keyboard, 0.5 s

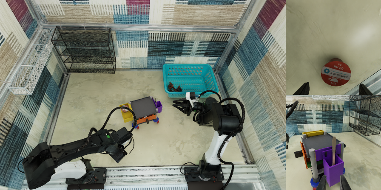R 193 817 513, -99 -2 17, 17 1 99, 20. L -124 929 271, 8 99 9, 72 0 -69, 67. Camera 982, 1 82 57, 100 -1 0

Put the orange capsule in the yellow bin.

L> d1 f13 w2 i1 x1
